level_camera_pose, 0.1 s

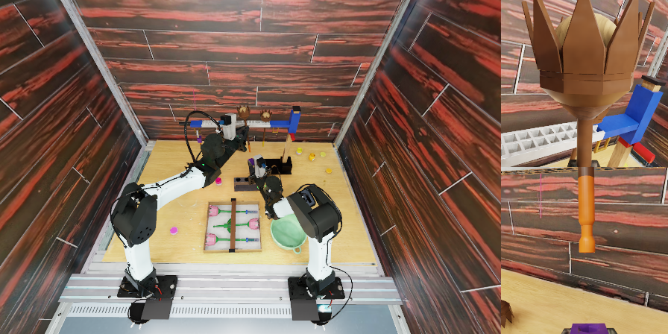R 20 671 568, -42 -11 90, 91 -3 42, 20. L -7 511 604, 56 -12 82, 78 -26 -57, 7. Camera 859, 2 78 63, 100 -2 0
R505668392458489590591497542020 L498628401556488582578474443007

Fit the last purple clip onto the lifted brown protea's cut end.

R505662391458483589590498543000 L498628401556487582578474443000
